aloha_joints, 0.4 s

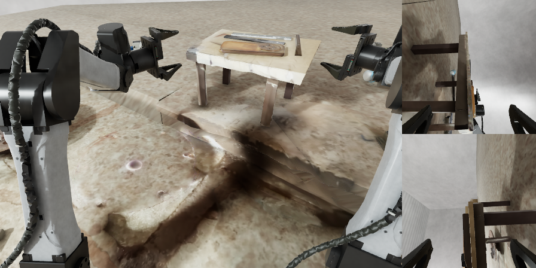R joints -31 117 86 32 -68 95, 524 -363 183, 80 60 0, -4 5 -100, 93. L joints -3 116 82 37 50 -91, 545 70 181, 60 -80 4, -4 1 100, 92. Camera -154 0 408, 80 1 -61, -1 -100 -2
[-0.054, 2.021, 1.427, 0.647, 0.872, -1.586, 0.99, -0.538, 2.038, 1.494, 0.559, -1.179, 1.651, 0.99]

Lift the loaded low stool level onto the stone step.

[-0.014, 1.990, 1.395, 0.565, 0.914, -1.570, 1.00, -0.579, 2.009, 1.460, 0.519, -1.227, 1.569, 1.00]
